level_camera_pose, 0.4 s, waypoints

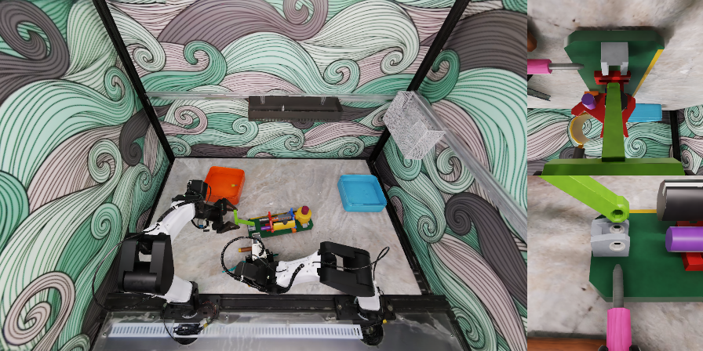R -22 852 339, -17 51 84, 98 0 19, 13. L -106 759 421, 76 63 15, -19 0 98, 77. Camera 887, 0 76 65, 100 -1 0
R494713335483551584598500519013 L474690355576563515481500598077

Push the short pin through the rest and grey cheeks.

R495713335483551584598500519000 L474691356576564514482500598036
